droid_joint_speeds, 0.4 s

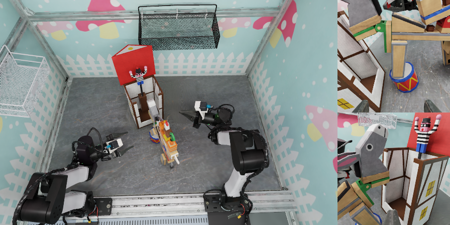R joints 5 103 40 77 -70 7, 356 -115 209, 25 97 8, 96 -25 10, 0. L joints -8 76 11 51 55 35, 258 132 131, 44 -88 -15, -85 -36 -39, 61. Camera -105 -27 986, 51 -3 -86, -3 -100 2

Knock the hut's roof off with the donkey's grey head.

[0.00, 0.00, 0.00, 0.00, 0.00, 0.00, 1.00, 0.01, -0.02, 0.00, -0.04, 0.00, 0.01, 0.34]
